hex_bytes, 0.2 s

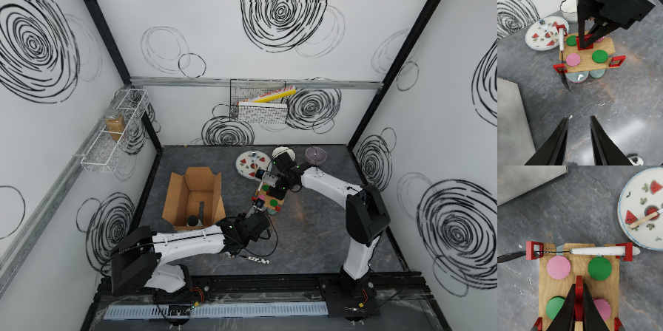R 111 778 493, -40 90 18, 40 -1 92, 9. L 32 767 357, 23 70 68, 89 13 -44, 32. Camera 884, 2 77 64, 100 -2 0

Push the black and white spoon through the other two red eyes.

80E8168058F27DB653FFF7348B17C36C56BFA7E98A
